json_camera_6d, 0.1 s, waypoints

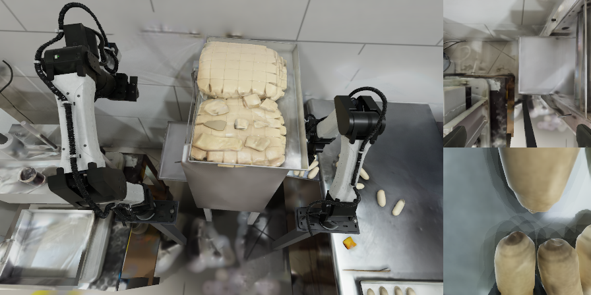R 315 68 1092, -30 46 83, 73 68 -12, 21. L -298 -159 714, 0 1 100, 100 4 0, 94. Camera 1047, 0 -46 -89
{"right": {"position": [0.315, 0.068, 1.092], "rotation": [0.621, -0.570, 0.538, 0.726, 0.678, -0.120], "gripper": 0.021}, "left": {"position": [-0.298, -0.159, 0.714], "rotation": [0.040, -0.999, 0.011, 0.999, 0.040, -0.001], "gripper": 0.094}}

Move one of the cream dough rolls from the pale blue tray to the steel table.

{"right": {"position": [0.320, 0.052, 1.066], "rotation": [0.614, -0.583, 0.533, 0.726, 0.682, -0.089], "gripper": 0.021}, "left": {"position": [-0.298, -0.159, 0.714], "rotation": [0.040, -0.999, 0.011, 0.999, 0.040, -0.001], "gripper": 0.094}}
